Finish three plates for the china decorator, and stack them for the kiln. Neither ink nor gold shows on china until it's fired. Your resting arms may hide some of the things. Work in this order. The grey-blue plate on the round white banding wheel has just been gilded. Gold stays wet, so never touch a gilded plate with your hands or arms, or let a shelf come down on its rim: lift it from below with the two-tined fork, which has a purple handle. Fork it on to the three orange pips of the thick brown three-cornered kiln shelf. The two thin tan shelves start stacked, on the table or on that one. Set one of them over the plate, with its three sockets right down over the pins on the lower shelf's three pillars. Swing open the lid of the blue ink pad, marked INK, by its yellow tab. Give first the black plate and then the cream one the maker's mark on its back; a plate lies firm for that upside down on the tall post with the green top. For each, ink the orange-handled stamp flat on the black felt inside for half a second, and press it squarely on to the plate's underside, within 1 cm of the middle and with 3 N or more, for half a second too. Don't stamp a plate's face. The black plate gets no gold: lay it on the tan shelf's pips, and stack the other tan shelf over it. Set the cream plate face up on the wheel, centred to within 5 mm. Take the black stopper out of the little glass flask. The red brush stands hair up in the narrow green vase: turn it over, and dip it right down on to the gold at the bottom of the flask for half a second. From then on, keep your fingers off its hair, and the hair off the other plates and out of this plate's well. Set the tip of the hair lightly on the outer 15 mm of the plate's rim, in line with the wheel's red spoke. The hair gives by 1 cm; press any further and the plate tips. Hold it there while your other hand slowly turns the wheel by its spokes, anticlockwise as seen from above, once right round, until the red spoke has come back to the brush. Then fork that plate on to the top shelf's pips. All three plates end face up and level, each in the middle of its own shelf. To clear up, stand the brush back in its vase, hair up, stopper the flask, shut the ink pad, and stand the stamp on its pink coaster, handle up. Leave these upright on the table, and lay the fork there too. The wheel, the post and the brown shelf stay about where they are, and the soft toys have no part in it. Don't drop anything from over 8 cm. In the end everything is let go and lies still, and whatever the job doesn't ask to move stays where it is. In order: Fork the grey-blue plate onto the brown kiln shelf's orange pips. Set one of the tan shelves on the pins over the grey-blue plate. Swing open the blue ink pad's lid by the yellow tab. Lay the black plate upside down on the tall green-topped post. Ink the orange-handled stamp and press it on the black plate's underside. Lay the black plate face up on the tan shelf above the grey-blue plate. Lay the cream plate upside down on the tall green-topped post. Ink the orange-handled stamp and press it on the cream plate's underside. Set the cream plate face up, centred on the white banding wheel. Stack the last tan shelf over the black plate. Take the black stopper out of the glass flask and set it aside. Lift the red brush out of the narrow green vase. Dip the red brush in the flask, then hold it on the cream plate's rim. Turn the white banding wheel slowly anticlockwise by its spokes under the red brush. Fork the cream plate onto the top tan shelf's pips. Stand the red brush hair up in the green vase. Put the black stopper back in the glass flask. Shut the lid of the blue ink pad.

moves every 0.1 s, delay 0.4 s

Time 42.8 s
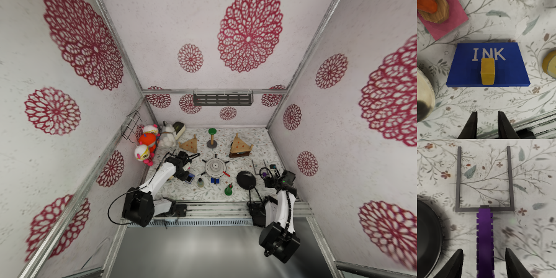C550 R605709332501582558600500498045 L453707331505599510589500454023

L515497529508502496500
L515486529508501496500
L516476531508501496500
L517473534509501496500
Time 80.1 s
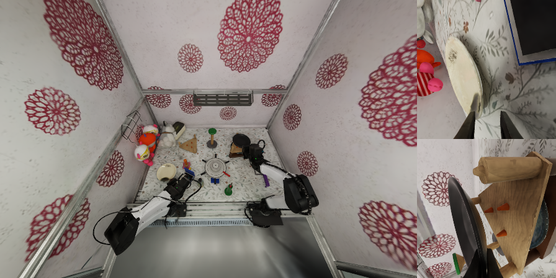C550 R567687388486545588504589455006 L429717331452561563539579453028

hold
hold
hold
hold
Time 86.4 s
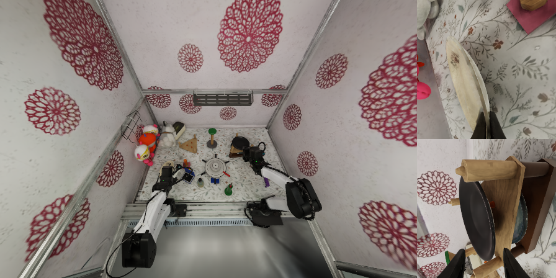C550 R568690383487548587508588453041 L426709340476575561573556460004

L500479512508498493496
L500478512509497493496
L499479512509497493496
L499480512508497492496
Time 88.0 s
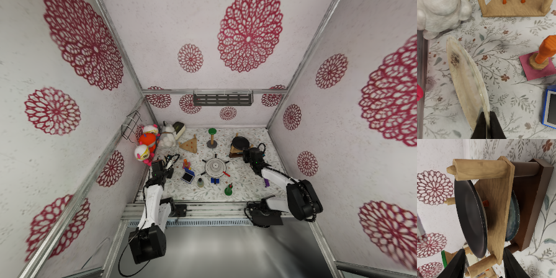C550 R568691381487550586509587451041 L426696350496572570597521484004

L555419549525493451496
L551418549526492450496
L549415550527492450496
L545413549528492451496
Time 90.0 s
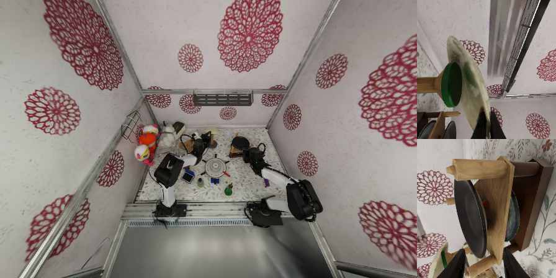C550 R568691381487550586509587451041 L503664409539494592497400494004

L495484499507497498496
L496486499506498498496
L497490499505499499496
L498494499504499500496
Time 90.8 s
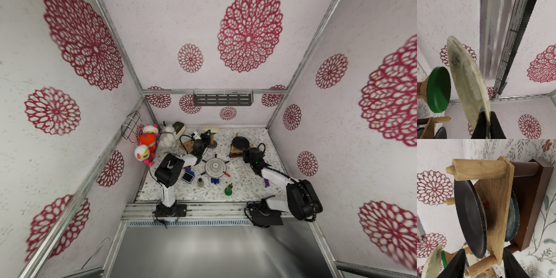C550 R568691381487550586509587451041 L502660409536486592493401488004

L501505500
L501504500
L501503500
L501502500
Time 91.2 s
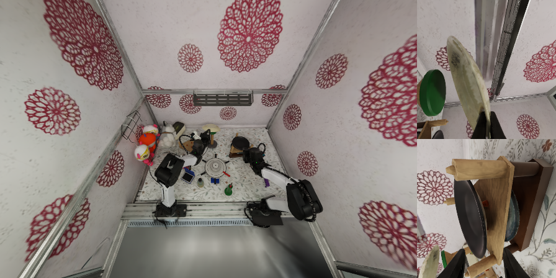C550 R568691381487550586509587451041 L501658409535484592493401485004

hold
hold
hold
hold
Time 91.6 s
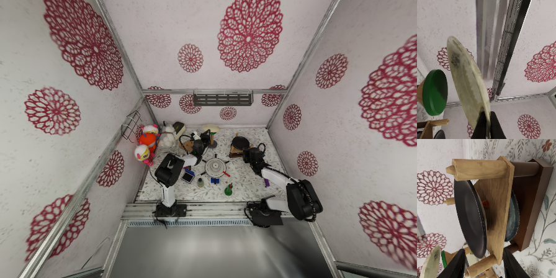C550 R568691381487550586509587451041 L501659409535485592494401486004

hold
hold
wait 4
L501503499
L502506499
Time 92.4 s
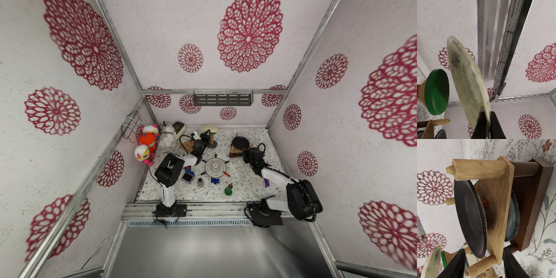C550 R568691381487550586509587451041 L501659409535485593494401487004

L503511499501501500496
L503513499
L502510498
L502506498503500499496
L501502498503500499496
L501504498
L500504499
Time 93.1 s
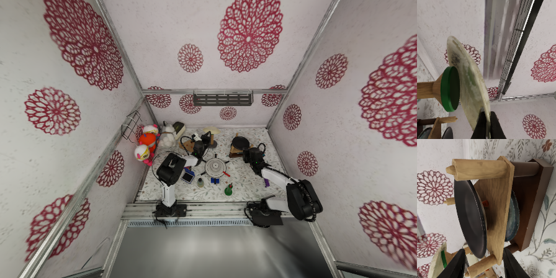C550 R568691381487550586509587451041 L502665409536488593495401489004

L500504499
L500503499
L499503499
L499506500501499501528
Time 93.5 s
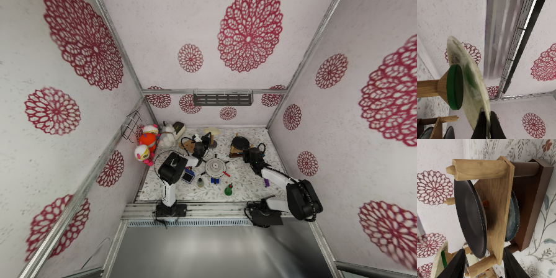C550 R568691381487550586509587451041 L503666409536486592494401487004

L499510500501499500528
L499515501501500500520
L499517501
L499516501
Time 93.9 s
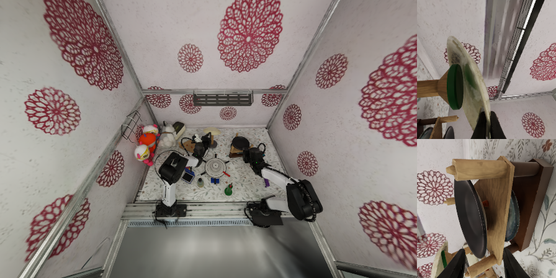C550 R568691381487550586509587451041 L503666408536485592494401486008

L498515501
L498514501501499500500
L498514501
L498510501500499500528
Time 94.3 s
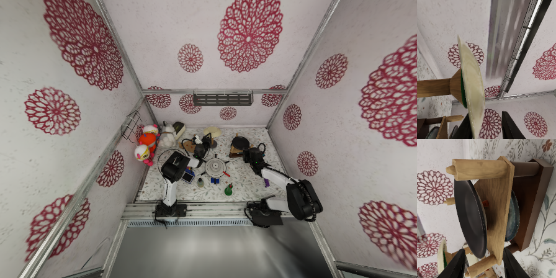C550 R568691381487550586509587451041 L504671409536485592495401486031

L498507501499499501528
L495502493499499501515
L492499486
L488496478
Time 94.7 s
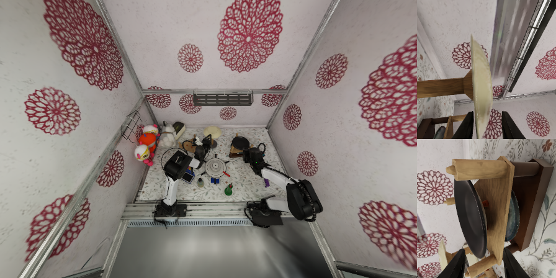C550 R568691381487550586509587451041 L504676409536485592494401486038

L486485474
L483468467506498498500
L481461462507498498500
L475474462502496510486
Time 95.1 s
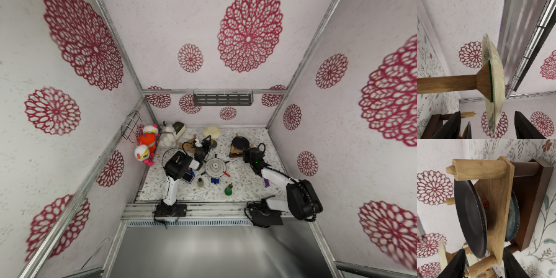C550 R568691381487550586509587451041 L503681406537489592497401490059

L469490465497493522486
L467508472491491533492
L468524477486490539500
L468534477483489541500
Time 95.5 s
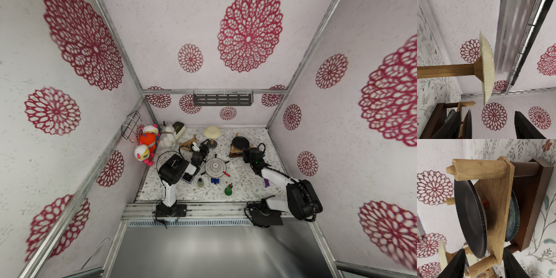C550 R568691381487550586509587451041 L498677395538489592498401489057

L467540475481489541500
L464540471481489541500
L461538470481488542500
L458536468482488543500
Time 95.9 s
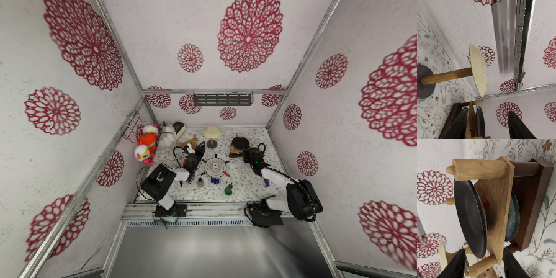C550 R568691381487550586509587451041 L490673385532500595523403492046

L455535468481487545500
L452535466480486547500
L450533465480486549500
L453529464481487547500
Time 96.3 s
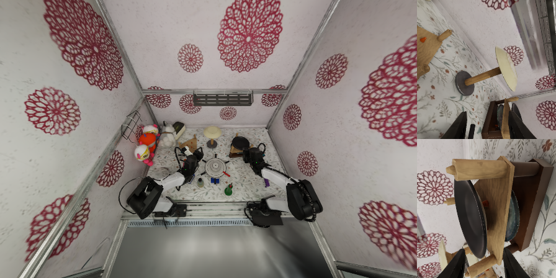C550 R568691381487550586509587451041 L482680377520522595555417508046

L456523464483488545500
L454522470484490545500
L449522475485491546500
L457518491490492532500
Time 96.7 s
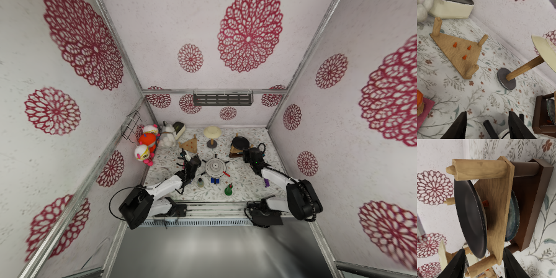C550 R568691381487550586509587451041 L471690366499542591582449525046

L469511504496494517500
L479504506499495508500
L486500504501496505500
L492499500500498504500
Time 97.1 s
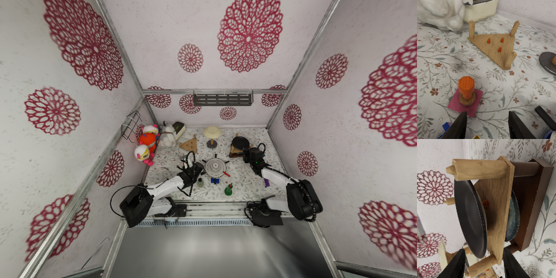C550 R568691381487550586509587451041 L462698358476551583593488535046

L492499499500498503500
L491499498500497503500
L491500498500497503500
L491500498500497503500
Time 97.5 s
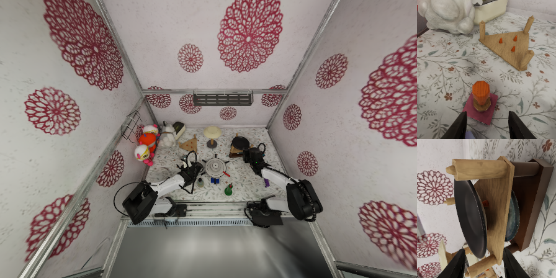C550 R568691381487550586509587451041 L457700360469550581593497537046

L492500497499498503500
L494500498499498502500
L496500498
L498499499
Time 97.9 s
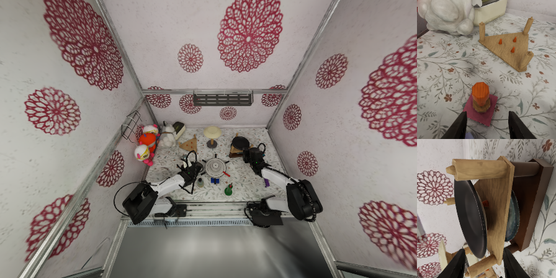C550 R568691381487550586509587451041 L457700360469550581593497538046

hold
hold
L501498501
L501498501
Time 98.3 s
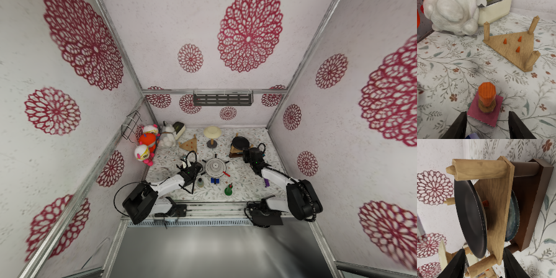C550 R568691381487550586509587451041 L455701359466550580592500539046

hold
hold
hold
hold
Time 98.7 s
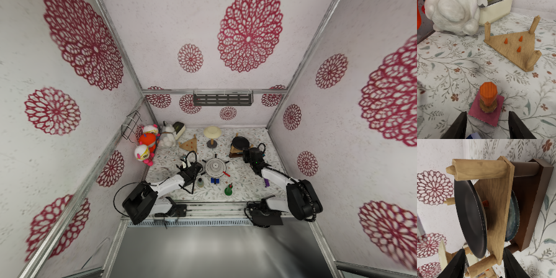C550 R568691381487550586509587451041 L455701359466550580592500539046

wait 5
L501501509502501499500
L500503517503502499500
L498508523502503499500
L498515524500504500500
L497518521499505501500
L497520517498505501500
L500516510498504501500
L502512504498504501500
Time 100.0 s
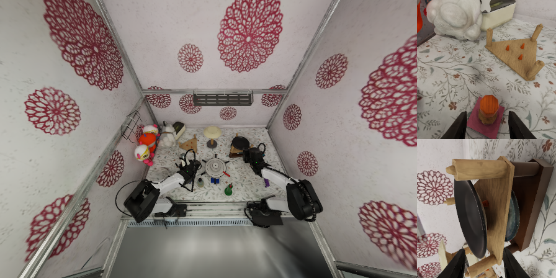C550 R568691381487550586509587451041 L452700364464548580591497542046

L504509500498504501490
L504508499498504501490
L503509498498504501495
L503509498497503501500
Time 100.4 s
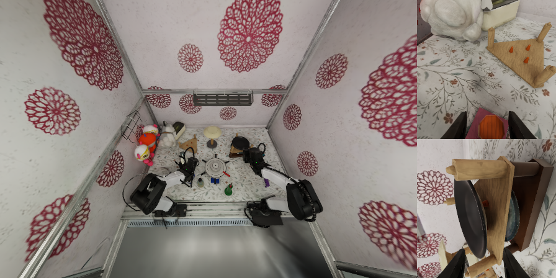C550 R568691381487550586509587451041 L450704369464548580590498543046

L503509497497503501500
L502509497497503501500
L502507498498502500500
L501504499
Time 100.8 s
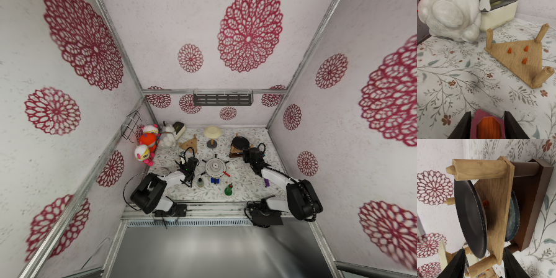C550 R568691381487550586509587451041 L450704370464548580591498542037

L501503499499501500476
L501503498499501500476
L500503498499500500487
L500503498499500500489
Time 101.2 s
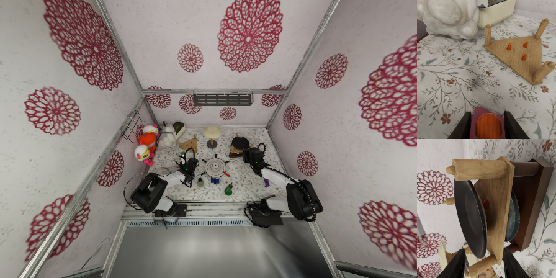C550 R568691381487550586509587451041 L451705369466549580592499540037

L499503498499500500489
L499503498499500500489
L499503498
L500503498
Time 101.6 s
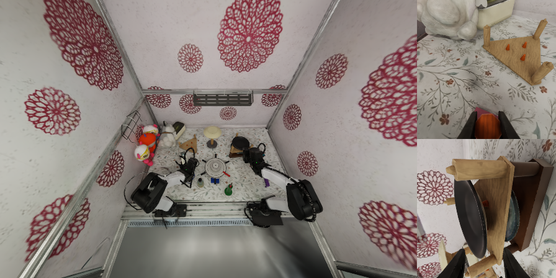C550 R568691381487550586509587451041 L451705369466548581592499540024

L498497496496500502490
L497490494495500503490
L496467494496500502490
L495445496500500501490
L499422494506500499490
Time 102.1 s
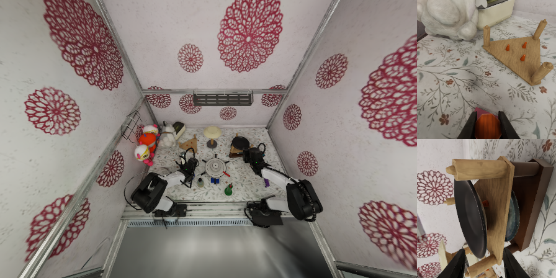C550 R568691381487550586509587451041 L451705369466548581592498540024

L502410490510501499490
L500428476505500501490
L497449465499497504490
L490472453496495506490
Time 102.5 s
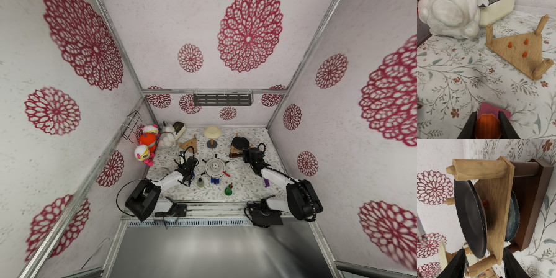C550 R568691381487550586509587451041 L450699367467552579592502538024

L485482446496494507490
L482501443499497505490
L482515445502499502490
L492530465505501499490
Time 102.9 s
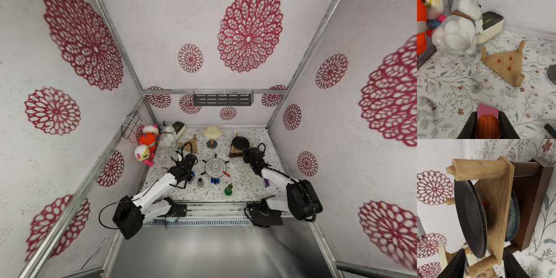C550 R568691381487550586509587451041 L453680360472550582594499534024

L505535485508502497490
L513522506511500494490
L519508518513498491490
L516499520514497490490
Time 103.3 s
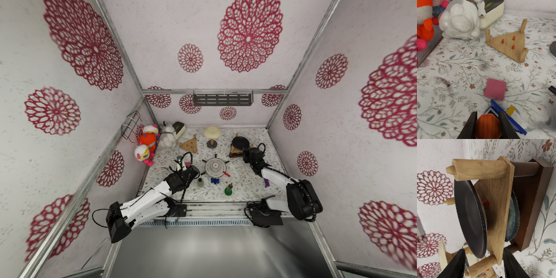C550 R568691381487550586509587451041 L453685342475555580596504528024

L512499517513497492490
L504501511510497495490
L501501509509497498490
L501493508509497498490
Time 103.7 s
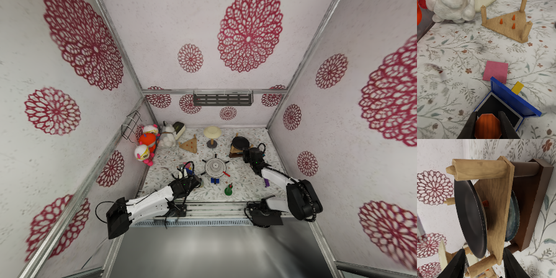C550 R568691381487550586509587451041 L455699339477556580597505524024

L501489508508497498490
L500489506506498499490
L500489505506498499490
L500489505506498499490
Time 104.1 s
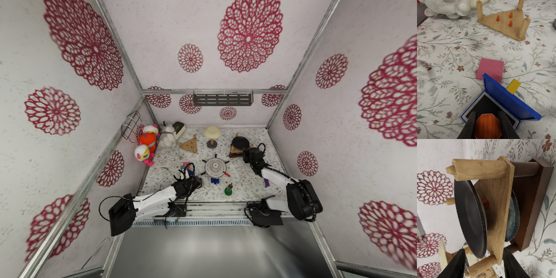C550 R568691381487550586509587451041 L457704340479554581597501525024

L499489505505498499490
L499490505505498499490
L499491504504498500490
L499493503503499500490
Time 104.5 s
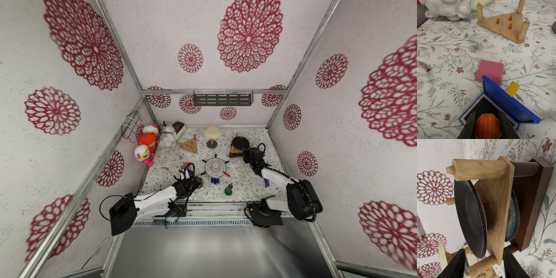C550 R568691381487550586509587451041 L457704341479553582597500525024

L500495503
L501496502
L501497501
L501497501
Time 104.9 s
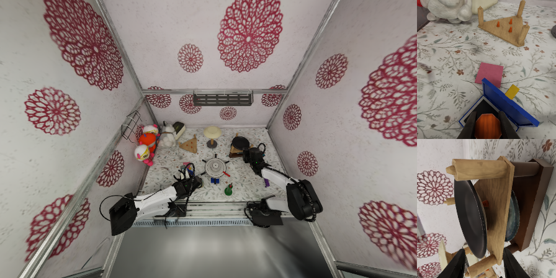C550 R568691381487550586509587451041 L457703341478551583597500526024

L501498501
L502498500
L502499500
L502499500
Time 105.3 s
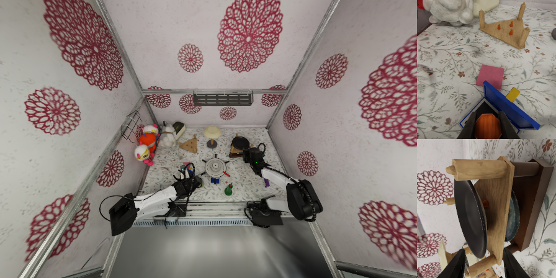C550 R568691381487550586509587451041 L456702342477550584596500527024

hold
hold
hold
hold
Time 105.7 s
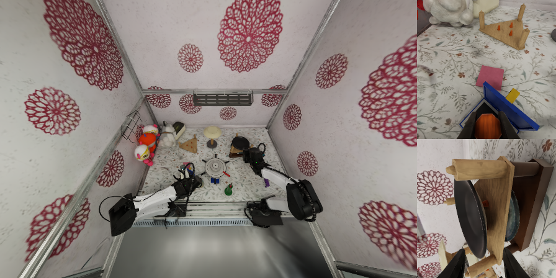C550 R568691381487550586509587451041 L456702342477549584596500527024

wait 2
L502503503
L505505506499500499490
L506507507
L506509506499500498490
L504510502497501499490
L501512498496502499490
L499513496495502500490
L498516495494502501490
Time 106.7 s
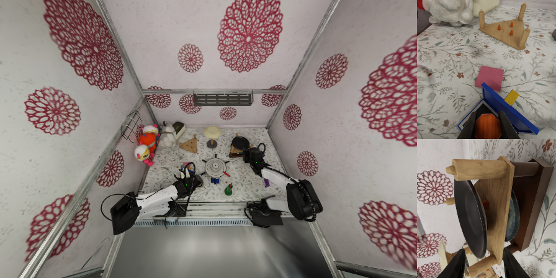C550 R568691381487550586509587451041 L457703343476550583596500528024

L498515494494502502490
L498515494494502501490
L498514495495502501490
L498514495495502501490
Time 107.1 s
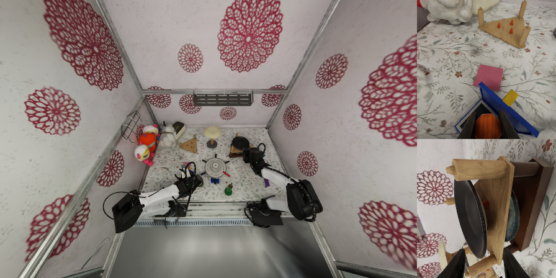C550 R568691381487550586509587451041 L457704344476551583596500528024

L498514494495502501490
L498514495495502501490
L498514495495502501490
L498513495495502501490
L497513494495502502490
L497513494495502502490
R499492497503496495500 L497513494495502502490
R499484494505492489500 L497513494495502502490
R498475488509486479500 L497513494494502502490
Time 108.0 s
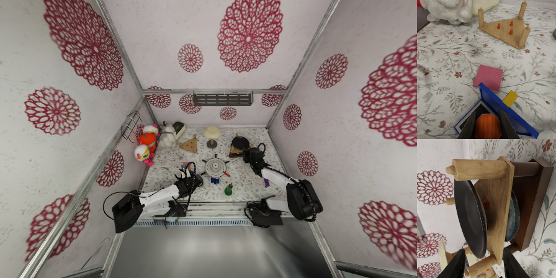C550 R568691381487550586509587451041 L457704344476550583596500528024

R497470483511480471500 L497513494494502502490
R494472480513476463500 L497505494495502502490
R491477479513474458500 L497497495496502502490
R488482481513474454500 L498488496497501502490
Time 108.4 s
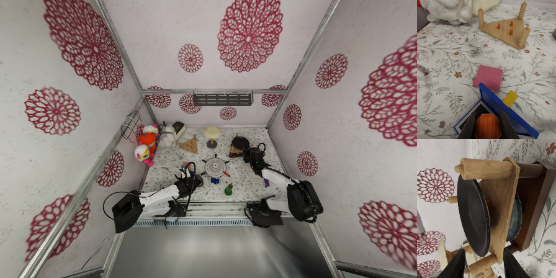C550 R568689381487548587515588454041 L457704344476550583596499528024

R487483484515474453500 L501479499499501501490
R484487489516475452523 L502475502
R483490492517475451523 L503474503
R478487497520476452512 L501479501500501501490
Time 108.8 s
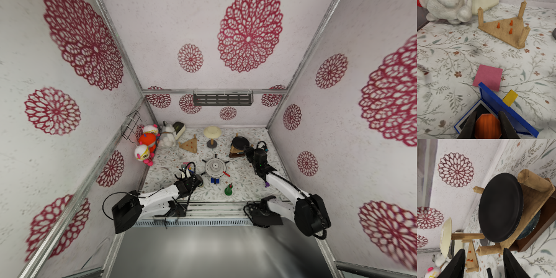C550 R567677377483538591549583475041 L457704343477551583596500527024

R476482501524477454500 L499482499499501503490
R473479504527478455500 L498483497498501505490
R471482506528480456500 L497484496497501506490
R469483505529481456500 L495484492495502509490
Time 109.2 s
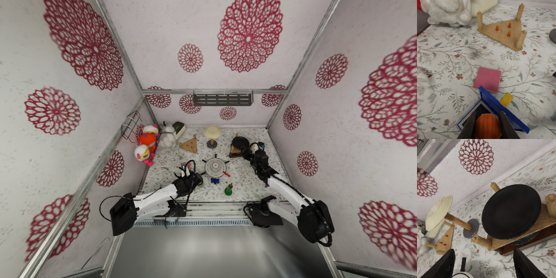C550 R564673374478533592584554501063 L458699343477552582596500527024

R468482503530482457500 L492484489492503512490
R467481503532483457500 L494478487488506516490
R467480503534484457500 L497473486485509520490
R466482507535486457500 L514466506488512515490
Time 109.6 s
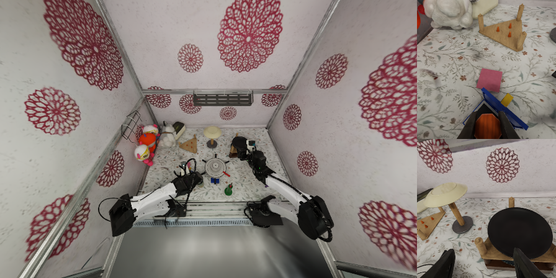C550 R556669375470524592595511528063 L457695342476554580596505526024

R465483509536488458500 L527464524492513509490
R464484515537490459500 L537462545497513503490
R464481520539492461500 L543459557502514498490
R465481526541494462500 L544455565507515494490
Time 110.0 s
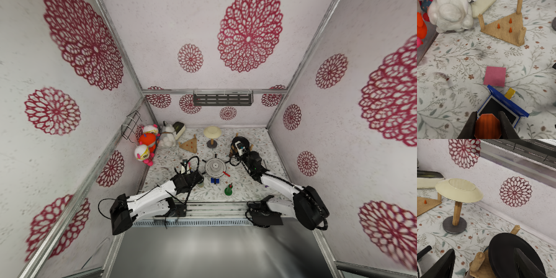C550 R546667377462514592584463540063 L458688340474559576597518519024

R465482529542495464500 L543452568509515493490
R467489529540497466500 L541452569509516493490
R469495528537498469500 L541451570508517494490
R474498524531498475500 L541454568506518493490
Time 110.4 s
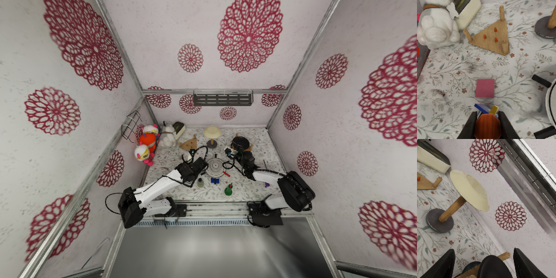C550 R536671383456506590554422532063 L467679353479564574597523508024

R477500522525499480500 L543457566504519493490
R480496519518499488500 L544461563502519492490
R482493519513498493500 L545463560501519491490
R486491511508498497500 L544466557502518491490
